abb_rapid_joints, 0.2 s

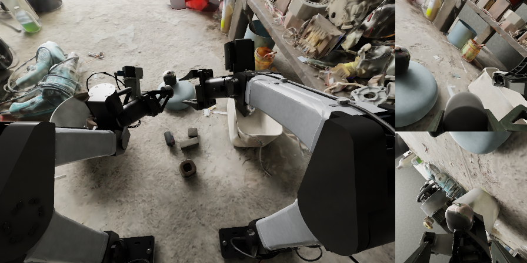R joints 7 99 68 -15 -49 87, 413 -13 183, 37 80 -47, -68 -11 -73, 63. L joints -3 102 40 52 44 -30, 428 50 158, 67 -73 -13, -54 -59 60, 42. Camera 60 -10 557, 48 -8 -87, -8 -100 4
T_ROB_R: MoveAbsJ [6.9,98.7,68.4,-15.1,-49.3,87.3], vmax, fine, tool0;
T_ROB_R: g_MoveTo 62.8;
T_ROB_L: MoveAbsJ [-2.7,102.5,40.1,52.0,44.5,-30.3], vmax, fine, tool0;
T_ROB_L: g_MoveTo 42.0;

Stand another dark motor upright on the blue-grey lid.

T_ROB_R: g_MoveTo 64.2;
T_ROB_L: g_MoveTo 0.0;
